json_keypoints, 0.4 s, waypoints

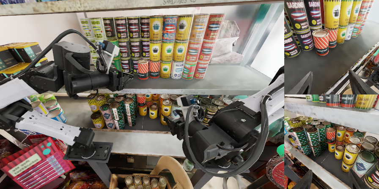R 64 -81 234, 81 53 -25, 55 -83 1, 60. L 136 108 377, 76 -61 -24, -62 -78 2, 60. Camera -245 5 570, 79 8 -60, 8 -100 -4
{"right": {"points": [-32.8, -144.7, 263.9, 42.3, -47.5, 234.0, 86.3, -114.2, 234.4]}, "left": {"points": [44.6, 180.5, 405.2, 110.7, 76.2, 377.6, 160.5, 139.1, 375.9]}}

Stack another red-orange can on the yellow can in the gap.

{"right": {"points": [-32.9, -144.7, 263.7, 42.4, -47.5, 234.0, 86.3, -114.2, 234.4]}, "left": {"points": [98.2, 204.6, 387.0, 157.0, 97.2, 355.4, 210.8, 156.6, 355.1]}}
